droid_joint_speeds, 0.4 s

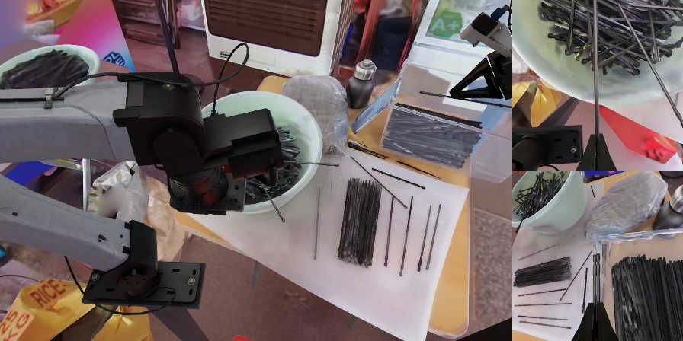R joints 17 93 75 -45 -42 -33, 328 -186 197, 14 74 -66, 89 -39 -25, 5. L joints -75 59 52 -77 -18 -73, 91 259 149, 33 -1 -94, -3 -100 1, 3. Camera -185 172 574, 63 5 -78, 5 -100 -3

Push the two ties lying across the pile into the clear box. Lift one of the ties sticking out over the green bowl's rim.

[-0.21, 0.42, 0.15, 0.02, -0.09, -0.15, 1.00, 0.00, 0.00, 0.00, 0.00, 0.00, 0.00, 1.00]
